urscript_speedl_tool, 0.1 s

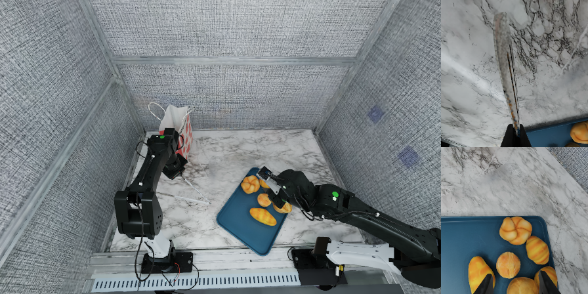R 188 627 331, -35 69 63, 65 -31 70, 39. L -177 714 432, 9 99 10, 67 -13 73, 5. Camera 881, 1 77 64, 100 -1 0

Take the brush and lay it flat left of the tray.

speedl(in_tool([-0.003, -0.001, 0.002, 0.00, 0.00, 0.00]), a=5) # right
rq_move(148) # right
speedl(in_tool([0.087, -0.096, 0.024, 0.07, 0.00, 0.00]), a=5) # left
rq_move(255) # left
